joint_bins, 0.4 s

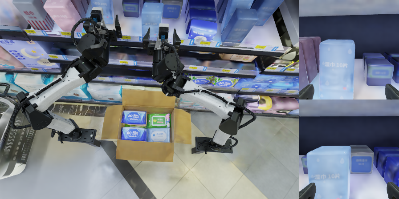R joints 64 104 102 26 61 -21, 342 -43 499, 98 1 19, 1 -100 0, 93. L joints -43 86 85 16 -45 12, 398 190 499, 98 5 18, 5 -100 -1, 93. Camera -149 -21 966, 39 1 -92, 7 -100 2

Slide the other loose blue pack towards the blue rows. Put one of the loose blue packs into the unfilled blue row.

132 143 147 128 132 124 254 144 126 127 123 144 122 255
